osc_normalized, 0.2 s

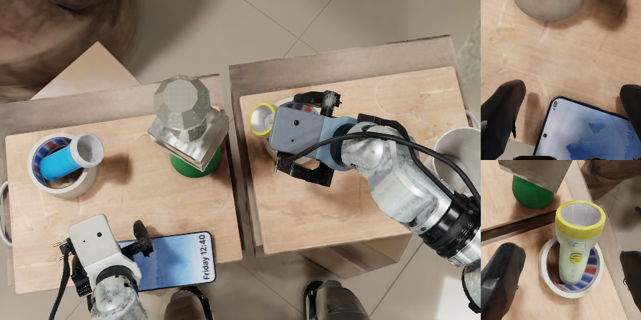R 365 -66 151, 48 49 -73, 87 -39 31, 75. L 281 197 39, 66 19 -73, 27 -96 -1, 75. Camera 150 31 920, 24 -4 -97, -15 -99 0

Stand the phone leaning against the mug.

[-0.158, 0.036, 0.007, 0.054, -0.078, 0.117, -0.99, 0.004, 0.091, 0.101, 0.022, -0.095, -0.046, -0.99]
